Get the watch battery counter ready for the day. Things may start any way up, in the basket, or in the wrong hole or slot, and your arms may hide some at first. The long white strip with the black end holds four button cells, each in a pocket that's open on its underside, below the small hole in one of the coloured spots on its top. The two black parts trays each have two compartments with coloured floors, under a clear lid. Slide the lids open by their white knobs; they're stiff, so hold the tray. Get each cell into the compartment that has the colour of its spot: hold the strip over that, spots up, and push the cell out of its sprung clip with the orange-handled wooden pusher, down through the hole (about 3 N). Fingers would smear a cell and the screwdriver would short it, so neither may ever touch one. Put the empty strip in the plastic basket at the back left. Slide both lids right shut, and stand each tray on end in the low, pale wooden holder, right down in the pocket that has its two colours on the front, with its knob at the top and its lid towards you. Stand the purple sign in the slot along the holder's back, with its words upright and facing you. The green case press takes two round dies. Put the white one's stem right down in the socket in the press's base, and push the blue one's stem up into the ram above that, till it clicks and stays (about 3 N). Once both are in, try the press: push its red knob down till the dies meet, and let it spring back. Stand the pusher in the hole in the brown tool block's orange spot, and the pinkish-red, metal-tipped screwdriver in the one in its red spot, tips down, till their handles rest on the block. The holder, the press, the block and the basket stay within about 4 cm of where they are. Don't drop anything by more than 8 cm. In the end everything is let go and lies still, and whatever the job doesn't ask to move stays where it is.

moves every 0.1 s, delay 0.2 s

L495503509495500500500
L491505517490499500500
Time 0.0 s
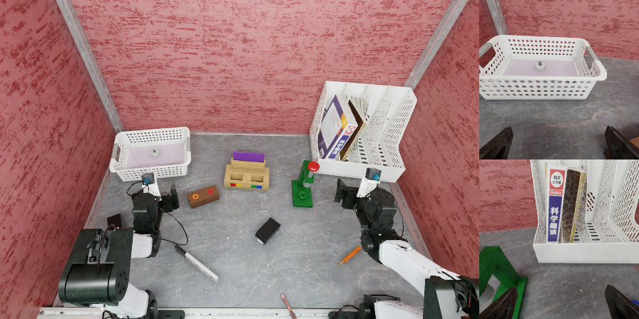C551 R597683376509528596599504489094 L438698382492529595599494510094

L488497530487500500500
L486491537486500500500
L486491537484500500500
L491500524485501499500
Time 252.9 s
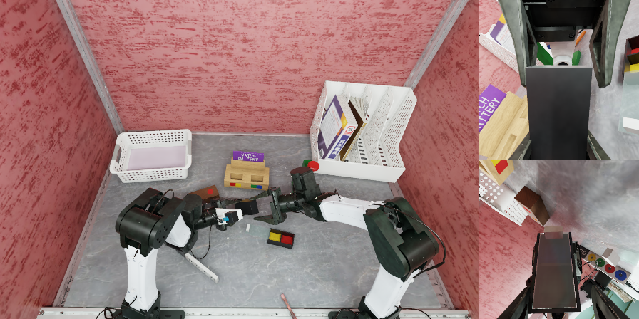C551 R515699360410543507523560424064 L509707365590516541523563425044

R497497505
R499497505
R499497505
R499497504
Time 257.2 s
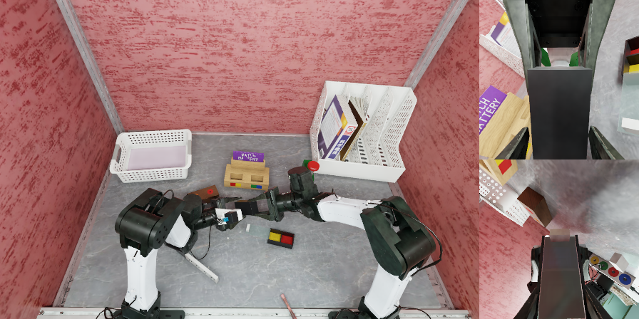C551 R514699362410543509522562425044 L508707364590516541523562425061

R514486490522497496490 L483496477495504501500
R514491485524497495490 L492498466490508502500
R513492485526498494490 L502505457485512504500
R510492488524498496490 L509512458483512504500
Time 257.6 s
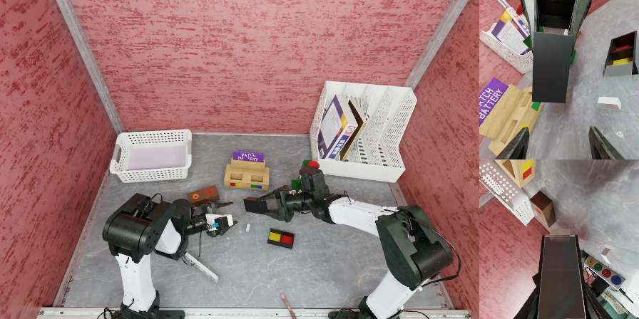C551 R521696361412545515524570433044 L501706359590517541523561424061

R509493488525497495490 L514516454482514506500
R510494488526496495490 L515519451481515508500
R509495488523495495490 L514517454483514508500
R510496486525493494490 L516516454482514511500
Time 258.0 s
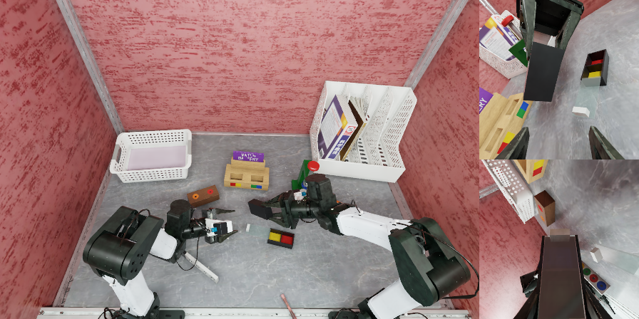C551 R524695356414546522529580447044 L503704349593523529513554417061

R511497484526492493490 L519516454480514513500
R509498485522493494490 L515513464483512512500
R510499484523491493490 L511508470481507513500
R510500483525489492490 L508506471477504515500
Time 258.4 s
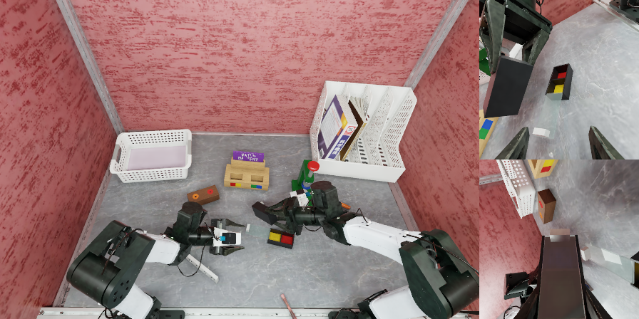C551 R528696352415547526536586464044 L509704335594533511495544410061

R513503479527486491490 L502498472474501517483
R513503477527485490490 L496491475471498517483
R514505477527484490490 L491492483471496517490
R514505477526483490490 L492495486472495517500
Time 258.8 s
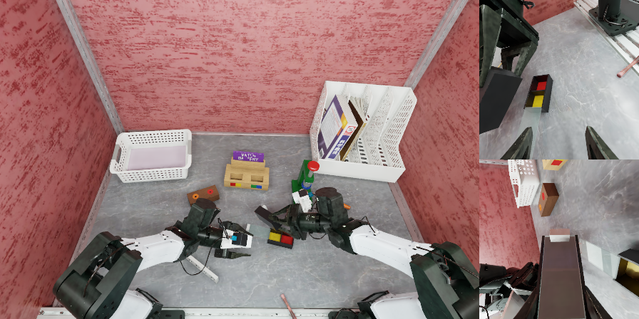C551 R530696347416547527545588487044 L513701329590544499485529405049

R515507477526482490490 L496503490478497514500
R515507476526482490490 L499508492484498510500
R515508474525481490490 L500514493488499507500
R515508473525481490490 L501515494491499505500
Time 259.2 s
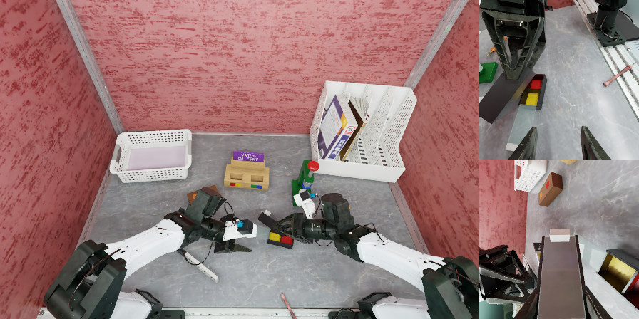C551 R534697342417549527554583514044 L513695328585552494487511401044

R515508473524481491490 L502512496494500504500
R515509472524480491490 L503510497495500503500
R515510473524480491490 L504510498496500502500
R514510473524480492490 L505510498497500502500
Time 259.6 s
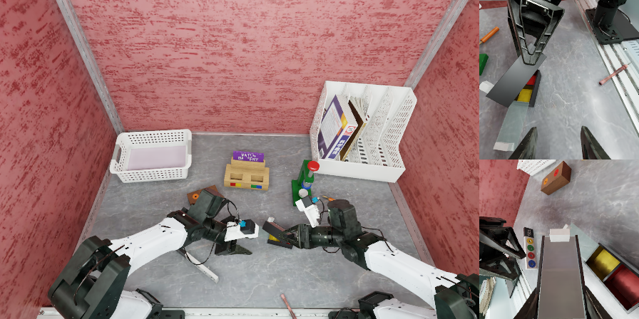C551 R538699336418551526557571541044 L514697327583555491487504401044

R513511474523480492490 L505509499
R512511474523479493490 L505509499
R510511478523479494490 L504510499
R508512479523479494490 L504511498
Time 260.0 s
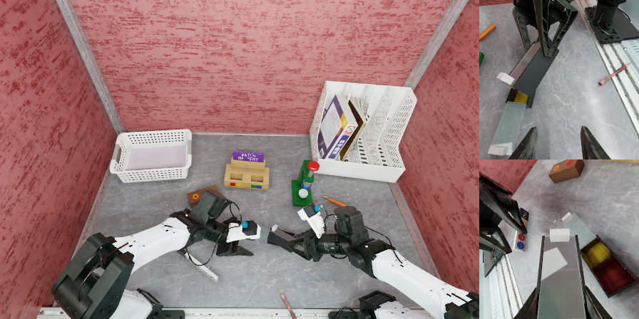C551 R542701331419553524554553565044 L515698326582556491487503401044

R502512483523479495490 L504512498497499501500
R497511485523478497490 L504513497497499501500
R491511489523478498490 L503514497497499502500
R486512491524477499490 L503514496497500502500
